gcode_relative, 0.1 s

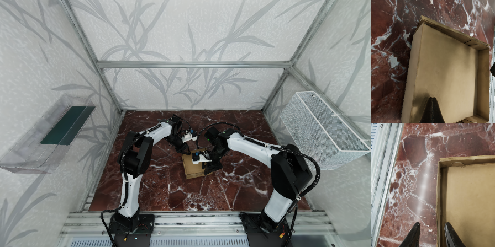R 221 -43 93, -34 43 -84, 94 20 -28, 29. L 332 40 64, -27 -61 -74, -81 -27 52, 0. Camera -49 60 798, 64 0 -77, -1 -100 0

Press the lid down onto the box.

T1 G91 G1 X2.9 Y-1.5 Z3.5 A2.4 B-1.0 C-0.4 S25.3
